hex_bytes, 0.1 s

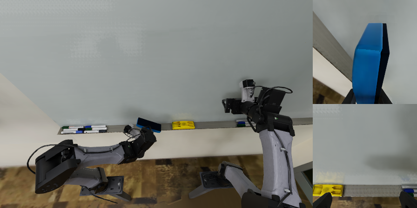R 372 495 424, -5 54 84, 100 0 5, 92. L -52 689 379, 17 45 88, 40 -84 35, 28. Camera 811, 0 77 63, 100 0 0

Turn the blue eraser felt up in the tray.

80080080080080080000085182284A7487AD63ECF3
